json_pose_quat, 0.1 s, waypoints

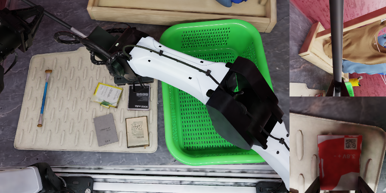R 320 101 21, 26 1 -97, 8 -100 1, 56. L 406 324 208, 85 -50 -19, -3 -41 91, 10. Camera 7 11 705, 34 9 -94, 3 -100 -8
{"right": {"position": [0.320, 0.101, 0.021], "rotation": [0.002, 0.991, 0.042, 0.130], "gripper": 0.056}, "left": {"position": [0.406, 0.324, 0.208], "rotation": [0.482, 0.731, 0.250, 0.413], "gripper": 0.010}}

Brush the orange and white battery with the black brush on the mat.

{"right": {"rotation": [0.005, 0.990, 0.043, 0.133], "gripper": 0.070}, "left": {"rotation": [0.485, 0.730, 0.248, 0.412], "gripper": 0.000}}
